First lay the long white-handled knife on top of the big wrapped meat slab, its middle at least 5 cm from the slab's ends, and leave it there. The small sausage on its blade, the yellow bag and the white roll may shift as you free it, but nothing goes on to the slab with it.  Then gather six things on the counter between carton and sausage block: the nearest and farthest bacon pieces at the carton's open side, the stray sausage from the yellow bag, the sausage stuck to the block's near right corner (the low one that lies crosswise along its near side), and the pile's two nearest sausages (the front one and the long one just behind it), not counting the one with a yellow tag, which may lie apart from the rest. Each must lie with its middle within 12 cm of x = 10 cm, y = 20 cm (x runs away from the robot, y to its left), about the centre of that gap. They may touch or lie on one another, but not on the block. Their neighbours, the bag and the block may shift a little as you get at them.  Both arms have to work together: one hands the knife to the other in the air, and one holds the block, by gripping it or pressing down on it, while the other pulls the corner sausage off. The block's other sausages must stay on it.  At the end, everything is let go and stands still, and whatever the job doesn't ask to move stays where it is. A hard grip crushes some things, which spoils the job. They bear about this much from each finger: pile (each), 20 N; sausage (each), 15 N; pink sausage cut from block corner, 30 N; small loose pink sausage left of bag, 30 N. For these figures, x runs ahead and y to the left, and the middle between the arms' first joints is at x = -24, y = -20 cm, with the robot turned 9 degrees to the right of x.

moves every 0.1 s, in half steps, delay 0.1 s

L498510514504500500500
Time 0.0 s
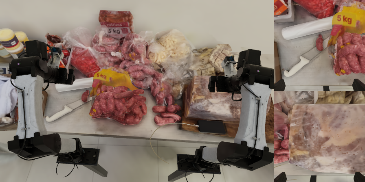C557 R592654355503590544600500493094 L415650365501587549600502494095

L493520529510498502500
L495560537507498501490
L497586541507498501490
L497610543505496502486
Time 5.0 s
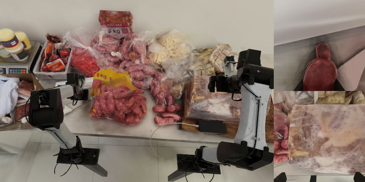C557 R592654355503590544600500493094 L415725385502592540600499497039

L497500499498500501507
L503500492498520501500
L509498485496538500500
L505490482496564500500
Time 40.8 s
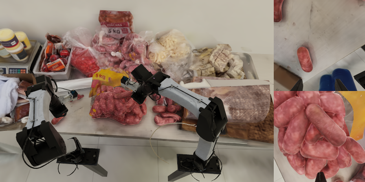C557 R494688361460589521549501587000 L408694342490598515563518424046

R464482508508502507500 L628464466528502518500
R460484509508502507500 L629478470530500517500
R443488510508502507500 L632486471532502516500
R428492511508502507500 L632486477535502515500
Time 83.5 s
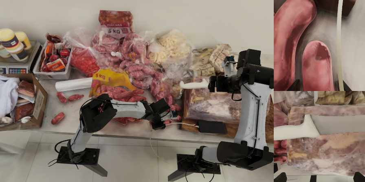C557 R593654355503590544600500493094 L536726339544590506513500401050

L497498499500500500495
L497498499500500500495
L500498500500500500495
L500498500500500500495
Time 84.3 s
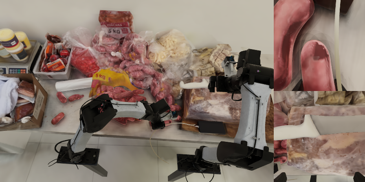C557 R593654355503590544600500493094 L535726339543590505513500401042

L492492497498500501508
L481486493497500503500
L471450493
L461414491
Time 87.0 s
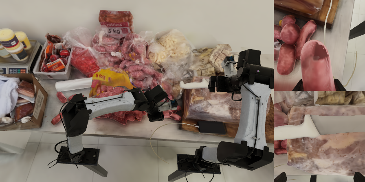C557 R593654355503590544600500493094 L531697339549587506512500401042

L498504501
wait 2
L480498500497498503500
L460494498498496505500
L417476500498490505500
L382452501499486503500
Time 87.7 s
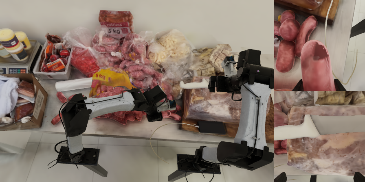C557 R593654355503590544600500493094 L526698339546589506514499401042

L356440502500482500500
L348444503502482499500
L341472497499484503500
L336496493496488506500
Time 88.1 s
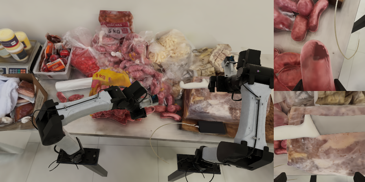C557 R593654355503590544600500493094 L502689341547587513526501403042

L337506488493490508500
L339504485494492507500
L345500482495496504500
L347502477495498502500
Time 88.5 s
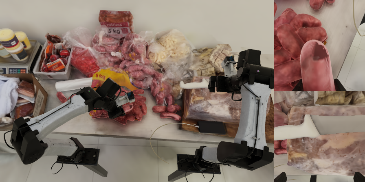C557 R593654355503590544600500493094 L471689343543588520539501408042

L350504478495498502500
L353504476495500502500
L356504482495500502500
L357504485496500502500
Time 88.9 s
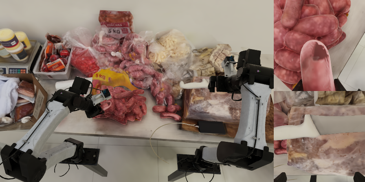C557 R593654355503590544600500493094 L447688345539588526551503414042

L362514490498500501500
L367520497502500499500
L373538505504500500500
L377554510506500499500
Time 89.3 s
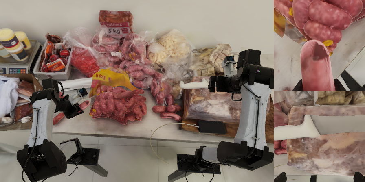C557 R593654355503590544600500493094 L419693346531590530563504423042

L401580510506502499500
L418602508506504499500
L458614504505508496500
L481616502504508494500
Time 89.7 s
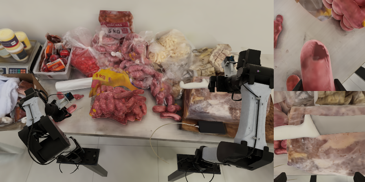C557 R593654355503590544600500493094 L403709346529591530567503426042

L502598499504506494500
L511580500503506492500
L511548504504504494500
L509530505503502492500
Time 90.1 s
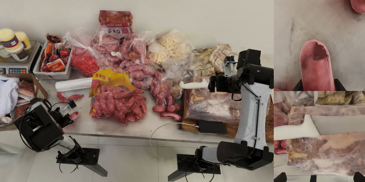C557 R593654355503590544600500493094 L403725345531591529565502424042

L511512504503502492514
L515506500500502491510
L518502496500502489505
L520502491497502488500
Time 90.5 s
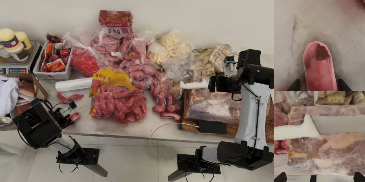C557 R593654355503590544600500493094 L402726346530591530565504424053

L520502491497502488500
L520502491497502488500
L520502491495500489500
L517500490496500491500
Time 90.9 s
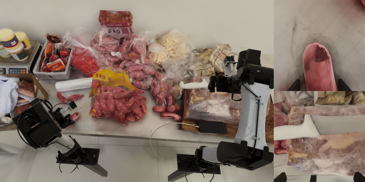C557 R593654355503590544600500493094 L403726346532590530564503424053

L513500490497500493500
L508500494
L503500497
hold
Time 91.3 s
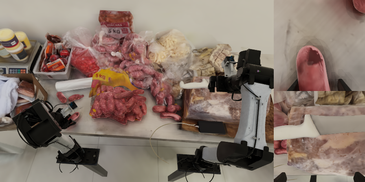C557 R593654355503590544600500493094 L404726345535589530564500424053

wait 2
L509482487494500496500
L519464478487498491500
L523422483490498492500
L518386496
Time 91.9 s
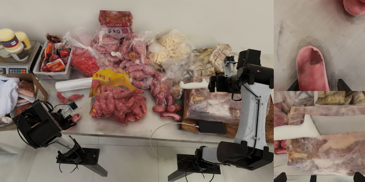C557 R593654355503590544600500493094 L407723342539589525564493424053

L541364508501502502500
L570362508500506500500
L599374510499510498500
L607384513501506497500
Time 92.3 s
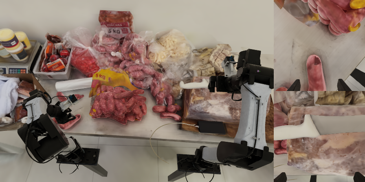C557 R593654355503590544600500493094 L415702345538589526559499419053

L623414519503506497500
L635436522503506497500
L650462520505508496500
L651472528507506497500
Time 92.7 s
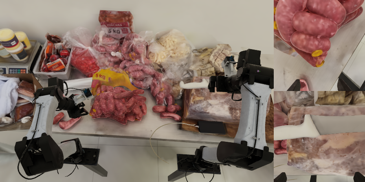C557 R593654355503590544600500493094 L439692345544588517545495411053

L653478536513504499500
L655480542516502497500
L658480549516504497500
L663476556519504494500
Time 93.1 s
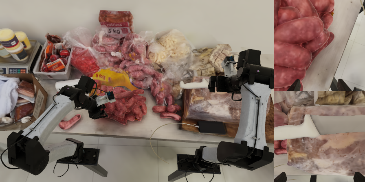C557 R593654355503590544600500493094 L468693342546589506529492405053

L670470559522504490500
L677468556523506487500
L680474554524510485500
L681484552523512483500
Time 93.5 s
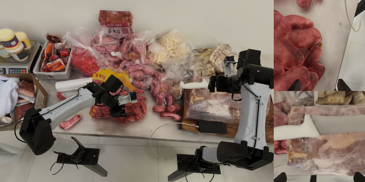C557 R593654355503590544600500493094 L490694344546589502519492402053

L677504547521512484500
L674518540519514485500
L671526539518514485500
L670526537517514484500
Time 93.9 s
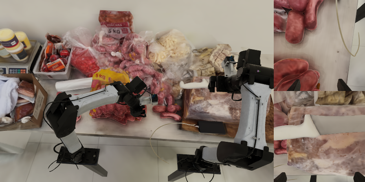C557 R593654355503590544600500493094 L517704346547588496505492400053

L641512535519510483500
L613500532517506484500
L573482526517500484500
L554472526515498484500
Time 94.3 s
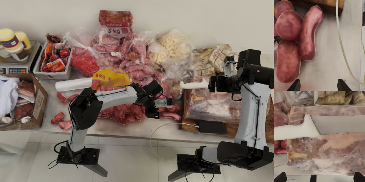C557 R593654355503590544600500493094 L530708348548587494500494400053

L537472523514496487500
L534472522514496487500
L533474520514496487500
L533474520514496487500
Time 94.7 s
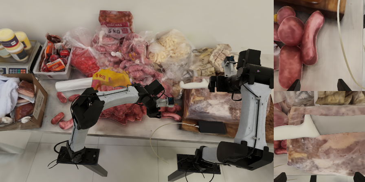C557 R593654355503590544600500493094 L531708348549587495500494400053

L530476517513498490500
L522480514509498491500
L511490510505498496500
L502498505
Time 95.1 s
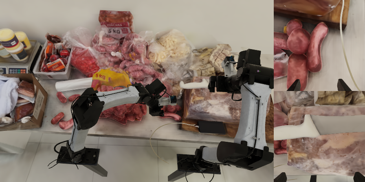C557 R593654355503590544600500493094 L535705350554584500501500400053

L498502501
hold
L497502499
L497504499
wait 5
L508506514522500499500
L519508527543498498500
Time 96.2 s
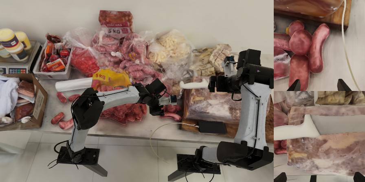C557 R593654355503590544600500493094 L535705352554584504502503400053

L527522516562500501495
L528534498571504503495
L527540486570508504495
L526538488564508502495
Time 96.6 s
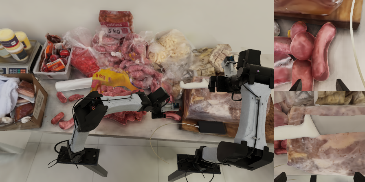C557 R593654355503590544600500493094 L539714347550583524496530405046

L527532512548504498495
L528538529533500496495
L525542535519498498500
L519538533513498499500
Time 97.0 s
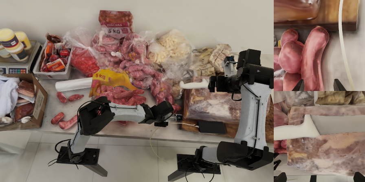C557 R593654355503590544600500493094 L543721347551579534494542410041

L517518528510500498500
L512514521506500499500
L504512514
L500512509
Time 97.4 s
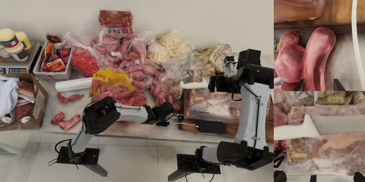C557 R593654355503590544600500493094 L545722350551577537495546411041

L497510508
L497510508
L496510506
L496510506
L496510506501500502495
